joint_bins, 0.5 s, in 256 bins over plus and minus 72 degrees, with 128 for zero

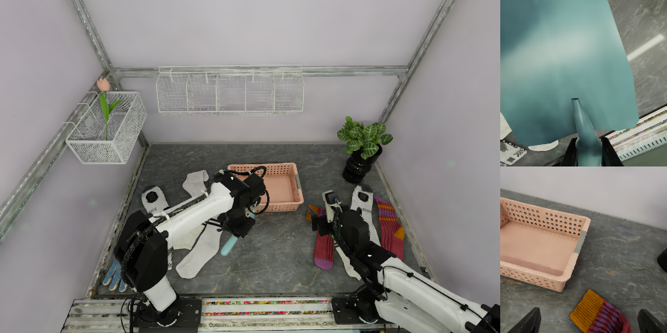R joints 31 49 17 9 17 0, 286 -195 153, 90 19 -38, 25 -96 11, 84. L joints -45 96 79 -74 2 -8, 207 93 135, -5 -1 -100, -60 -80 4, 21. Camera -119 58 870, 64 -1 -77, -1 -100 0

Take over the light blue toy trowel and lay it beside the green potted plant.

174 142 139 121 155 140 174 134 132 142 129 130 80 0
